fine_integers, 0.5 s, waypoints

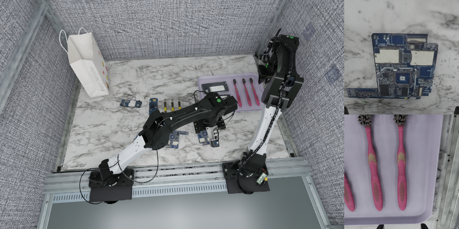R 423 -477 118, -2 0 -100, -2 -100 0, 31. L 190 -154 68, 1 -1 -100, -10 99 -1, 91. Camera -169 23 902, 48 -1 -88, -6 -100 -2
42281,-47656,11847,31409,-252,-376,3077,19014,-15414,6795,-1598,31238,-193,9134

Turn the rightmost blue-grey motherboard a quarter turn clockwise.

42275,-47658,11841,31413,-253,-393,3146,18903,-14819,10448,-1465,31163,-849,9192
